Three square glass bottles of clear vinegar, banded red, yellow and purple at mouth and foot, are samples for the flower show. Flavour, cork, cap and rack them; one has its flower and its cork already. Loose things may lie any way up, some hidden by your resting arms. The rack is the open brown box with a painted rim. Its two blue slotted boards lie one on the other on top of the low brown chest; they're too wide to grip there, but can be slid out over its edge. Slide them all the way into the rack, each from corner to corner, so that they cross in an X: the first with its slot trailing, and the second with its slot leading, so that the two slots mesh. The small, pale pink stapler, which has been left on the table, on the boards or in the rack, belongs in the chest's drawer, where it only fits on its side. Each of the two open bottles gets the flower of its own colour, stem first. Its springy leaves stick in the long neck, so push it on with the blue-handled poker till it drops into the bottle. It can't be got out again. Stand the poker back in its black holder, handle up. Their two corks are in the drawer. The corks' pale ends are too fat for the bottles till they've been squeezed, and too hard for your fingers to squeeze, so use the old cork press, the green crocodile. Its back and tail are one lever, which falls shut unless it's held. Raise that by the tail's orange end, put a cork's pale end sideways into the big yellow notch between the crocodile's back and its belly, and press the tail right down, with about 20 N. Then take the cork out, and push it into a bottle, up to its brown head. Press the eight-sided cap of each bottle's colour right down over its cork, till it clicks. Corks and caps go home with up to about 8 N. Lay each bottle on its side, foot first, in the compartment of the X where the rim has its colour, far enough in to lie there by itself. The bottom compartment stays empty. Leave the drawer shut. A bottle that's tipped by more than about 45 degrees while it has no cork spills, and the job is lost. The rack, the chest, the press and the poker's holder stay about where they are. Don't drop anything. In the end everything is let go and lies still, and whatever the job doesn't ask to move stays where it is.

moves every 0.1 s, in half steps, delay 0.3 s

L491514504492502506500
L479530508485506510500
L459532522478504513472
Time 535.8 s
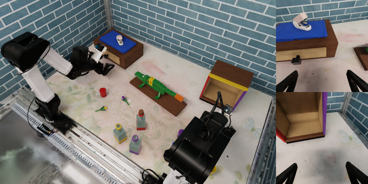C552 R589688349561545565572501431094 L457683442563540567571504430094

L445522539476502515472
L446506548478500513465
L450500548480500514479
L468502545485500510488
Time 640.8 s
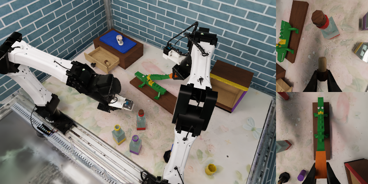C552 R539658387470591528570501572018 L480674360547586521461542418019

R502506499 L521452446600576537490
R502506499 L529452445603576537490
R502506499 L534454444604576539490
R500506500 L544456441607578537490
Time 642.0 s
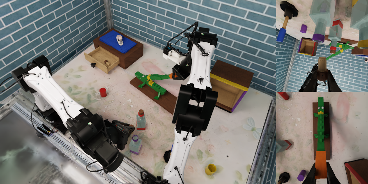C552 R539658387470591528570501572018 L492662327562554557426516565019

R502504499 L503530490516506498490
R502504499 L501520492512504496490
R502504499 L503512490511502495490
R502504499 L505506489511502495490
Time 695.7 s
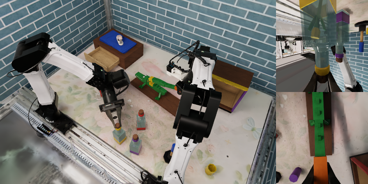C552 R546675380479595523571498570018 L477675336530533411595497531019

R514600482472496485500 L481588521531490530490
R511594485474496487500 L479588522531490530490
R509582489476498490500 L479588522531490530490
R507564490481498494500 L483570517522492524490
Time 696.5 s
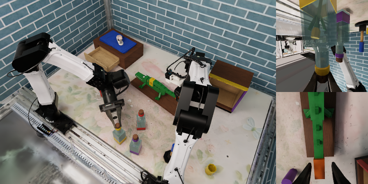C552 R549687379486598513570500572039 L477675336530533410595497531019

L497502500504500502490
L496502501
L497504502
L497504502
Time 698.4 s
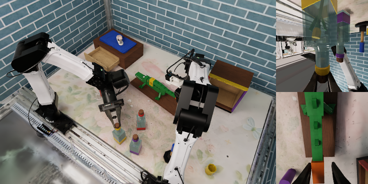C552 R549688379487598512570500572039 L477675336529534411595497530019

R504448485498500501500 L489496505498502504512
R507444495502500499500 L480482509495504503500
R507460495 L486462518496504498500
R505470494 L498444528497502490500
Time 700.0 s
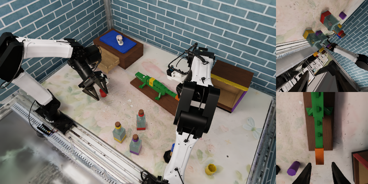C552 R550679378487598512570500572039 L459666371560547435572433518053

R500508497 L492494651583514444512
R500506497 L495494656584512450508
R500506500 L497496662587510453511
L501498671590510458507
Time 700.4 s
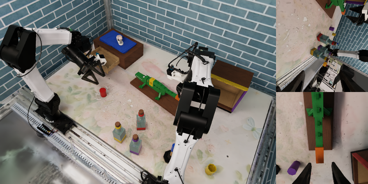C552 R550679378487598513570500572039 L455666395571549450552415490069

L505500676594508463509
L508498681596508466506
L512496686598508472507
L515494690600506475505
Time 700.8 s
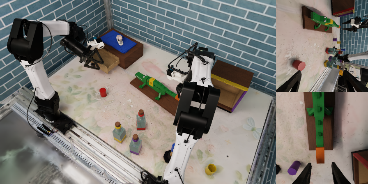C552 R549679378487598512570500572039 L453667419579552467537417458082

L519492693602504481500
L522490693604502485500
L529486688603500490500
L534482682601498494500
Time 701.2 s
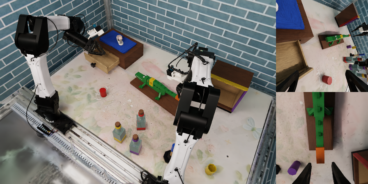C552 R549679378487598512570500572039 L453670447583554490529441425090

L537480655592496498500
L541476633583494500500
L544474594568496498500
L544476565553496499500
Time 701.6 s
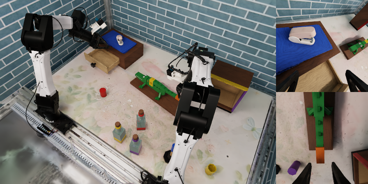C552 R550679378487598512570500572039 L455673467583555510531469410090

L542488539534500496500
L542502521520504493500
L534498517515506490500
L526494516513506491500
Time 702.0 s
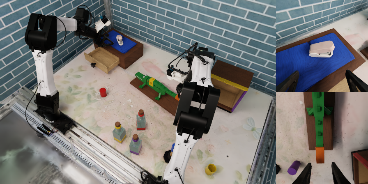C552 R550679378487598512570500572039 L460674478579555527535495407090

L519486516515504490500
L518482514515504490500
L518480514515506490500
L518482512515506490500
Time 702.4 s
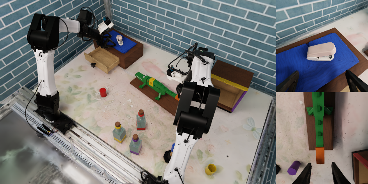C552 R550679378487598512570501572039 L462676479579555527535495406090

L517482510513506491500
L515484507511506492500
L511488505508506494500
L507492503505504497500
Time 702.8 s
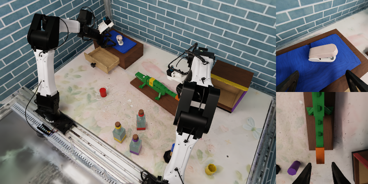C552 R550679378487598512570501572039 L462675480580553529535497407090

L503496500
hold
hold
hold
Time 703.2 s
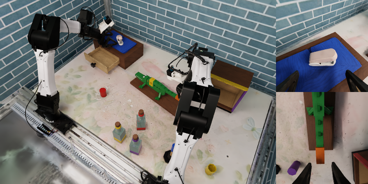C552 R550679378487598512570501572039 L464674480582550529533499406090

hold
L508504504
L517508507502500499500
L526514509
L528516512
L523510515
L517504517
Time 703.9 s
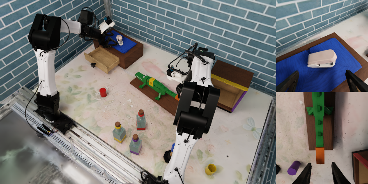C552 R550679378487598512570501572039 L466675480582550528532499405090

L516500523503494500500
L516498526506494501500
L519500526506494501500
L517500524504496502500
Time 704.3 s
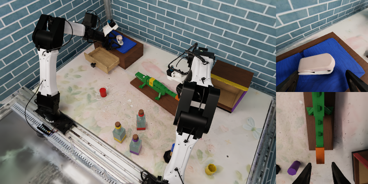C552 R550679378487598512570501572039 L470679479583550525530498405090

L511500522502494503500
L504500519502494503500
L498500514501494504500
L498500514500494503500
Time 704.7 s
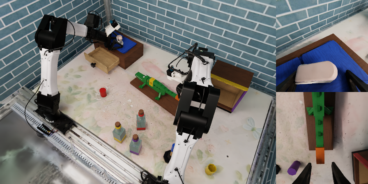C552 R550679378487598512570501572039 L473679481584549525530499404090

L498500514500494503500
L498500514500494503500
L498500511500494503500
L497500507
hold
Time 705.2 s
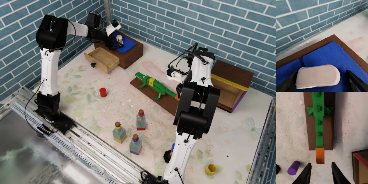C552 R550679378487598512570501572039 L473679482583549526530499405090

hold
hold
hold
hold
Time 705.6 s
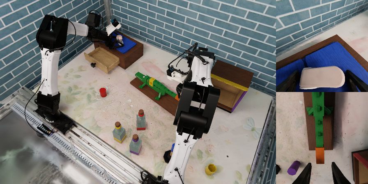C552 R550679378487598512570501572039 L473679483582549528532500405090

L499500498500500500466
L499500498500500500466
L499500498500502500481
L499500498500502500492
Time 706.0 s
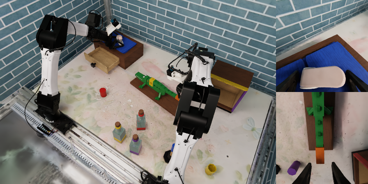C552 R550679378487598512570501572039 L473679483582550528533499405083

L499500498500502500492
L500500497500502500492
L498486494498502501490
L497470490494502502490
L498452494498500501490
L499434498503500498490
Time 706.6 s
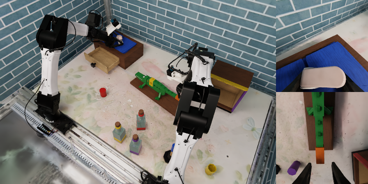C552 R550679378487598512570501572039 L473679483582550528533499405065

L501436502509500496490
L502436503511500495490
L502438503514500495490
L501438504514500495490
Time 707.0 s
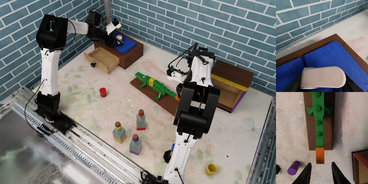C552 R550679378487598512570501572039 L473679482581553525533495406065

L502436506514500495490
L502436506514500495490
L502442506514500495490
L502460506511500495490
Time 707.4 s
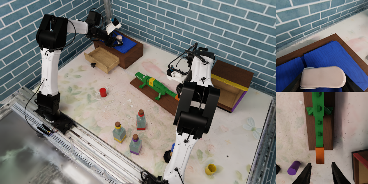C552 R550679378487598512570501572039 L473679482581553525533494406065

L502488503
L502506503
L501510502
L501512502
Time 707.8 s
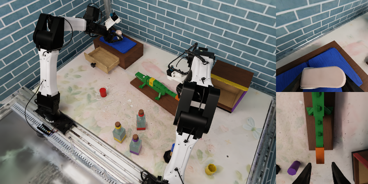C552 R550679378487598512570501572039 L473670482582550528532499405065

L500512500
L500514500
L500516497
L499516496
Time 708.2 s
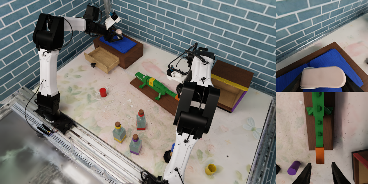C552 R550679378487598512570501572039 L473669483582549529532501405065

L499518496
L499518496
L499516496
L500514497
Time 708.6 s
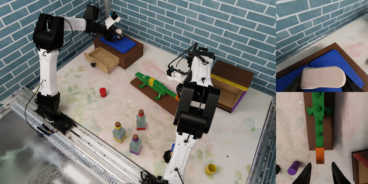C552 R550679378487598512570501572039 L473669483583548529532502405065

L499512498
L499512498
L499508498
L499504498
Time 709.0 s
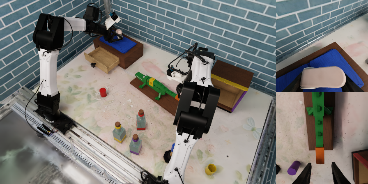C552 R550679378487598512570501572039 L473670483582549529533501405065

hold
hold
hold
L492514479495502511490
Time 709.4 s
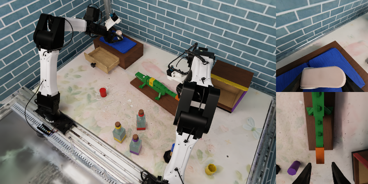C552 R550679378487598512570501572039 L473671483582549528533500405065

L484530460493502522490
L460538416488502538490
L443530379487504551490
L425498350490508561490
L411488330488510570490
L399490334489510574490
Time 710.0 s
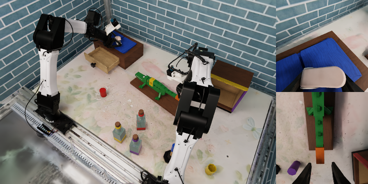C552 R550679378487598512570501572039 L470679476578559524532496405065

L388498336487510578490
L384510347488508583490
L380520352485508586490
L379534365488510590490
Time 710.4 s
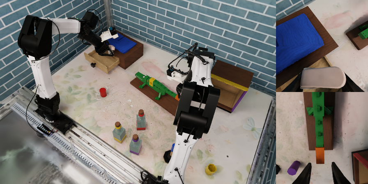C552 R550679378487598512570501572039 L460676452559579516527499404065

L379540378489510591490
L386558402490510593490
L391568423490512593490
L405570452489510584490
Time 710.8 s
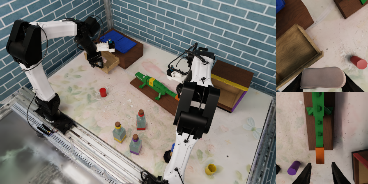C552 R550679378487598512570501572039 L447681429522597507520502402065

L414576473487510578490
L430558495488506563490
L443538506492504550490
L460524509496502532490
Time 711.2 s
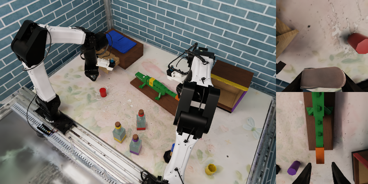C552 R550679378487598512570501572039 L439692421491600501512502401065

L475516510501502519490
L478512503500502514490
L475514496499502516490
L469510490497502517490
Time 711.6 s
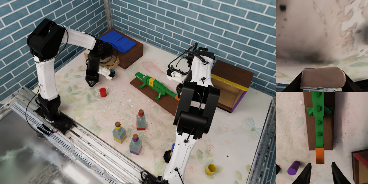C552 R550679378487598512570501572039 L435702421473596496510498400065

L466504487496502518490
L467498489497502517490
L467498489497502517490
L467498489497502517490
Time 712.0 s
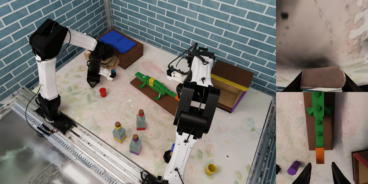C552 R550679378487598512570501572039 L435704422474596497510499400065

L467498489497502517490
L471498486496502515490
L476496487495500513490
L482498488495500511490
L490496493496500505490
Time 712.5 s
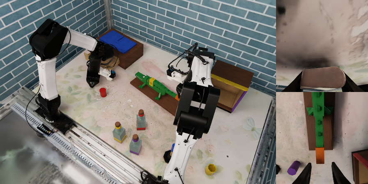C552 R550679378487598512570501572039 L434704422471596498509500400065

L497496495
L502496499
L503496500
L504498502
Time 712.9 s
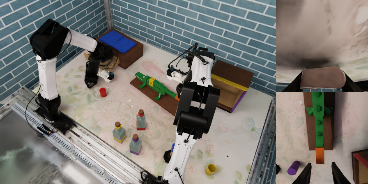C552 R550679378487598512570501572039 L431705420466594496509499400065

L504498502
L505498504
L505498504
L504498502
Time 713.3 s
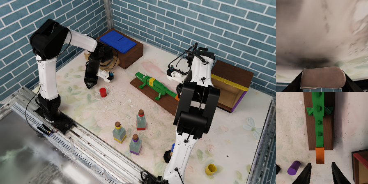C552 R550679378487598512570501572039 L431704420466594495509498400065

L504498502
L504498502
L504498502500500497514
L504498502500500497514
L504498502502500499511
L504498502
L504498502
L504498502
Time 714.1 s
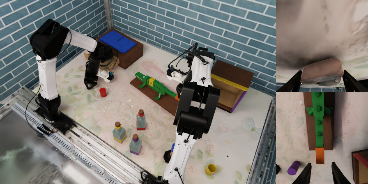C552 R550679378487598512570501572039 L431704420466594495509498400077

L505482497498500501500
L506466491495498503500
L511454492496500501500
L516450491
L511442487494506492500
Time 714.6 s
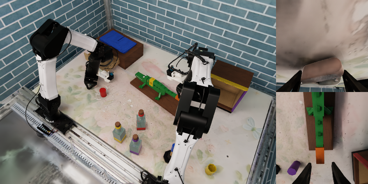C552 R550679378487598512570501572039 L431704420466594495509498400077

L508434487493510483500
L500414490496514466507
L501398494498518452507
L499412506505518445509
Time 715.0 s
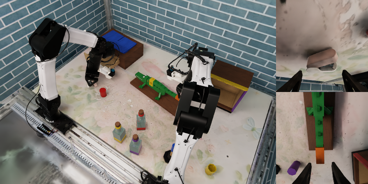C552 R550679378487598512570501572039 L434696420469595494508496400077

L505438511508520443506
L506488513511520446506
L505528514509520447500
L503558510507516458500
